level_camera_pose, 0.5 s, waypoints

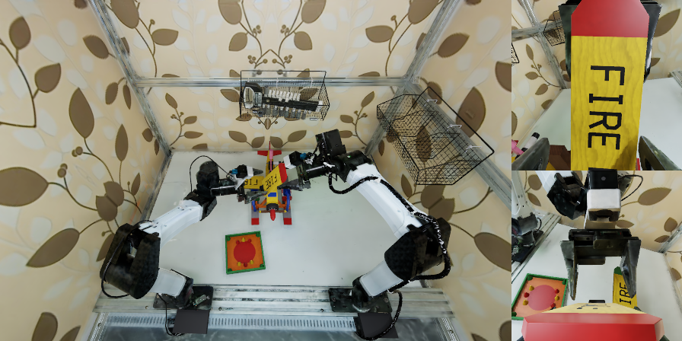R 65 541 420, -94 35 -2, -11 -23 97, 62. L 7 586 434, 98 8 19, 17 22 -96, 75. Camera 871, -2 77 64, 100 2 0
R516635355406535498489477597062 L502647358598508519517522404075

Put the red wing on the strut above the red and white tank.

R520633357405531496489479597021 L494652361593533516513512402075
